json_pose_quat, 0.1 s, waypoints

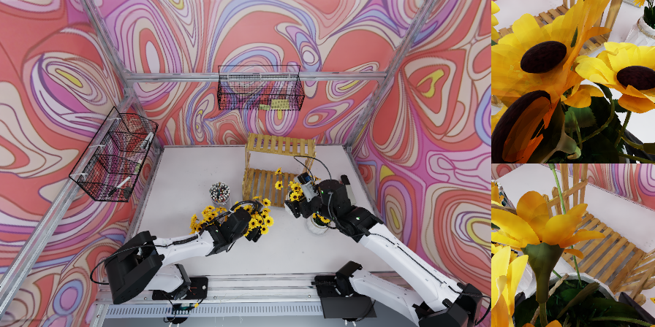R 265 -133 232, 66 47 -59, 58 -82 -1, 86. L 230 15 108, 57 -58 -59, -72 -69 -2, 86. Camera -115 60 897, 63 -1 -77, -1 -100 0
{"right": {"position": [0.265, -0.133, 0.232], "rotation": [0.143, -0.850, -0.266, -0.432], "gripper": 0.086}, "left": {"position": [0.230, 0.015, 0.108], "rotation": [0.171, 0.817, -0.355, 0.421], "gripper": 0.086}}

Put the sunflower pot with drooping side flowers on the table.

{"right": {"position": [0.234, -0.108, 0.149], "rotation": [0.172, -0.810, -0.280, -0.486], "gripper": 0.079}, "left": {"position": [0.170, 0.026, 0.109], "rotation": [0.204, 0.790, -0.373, 0.442], "gripper": 0.080}}
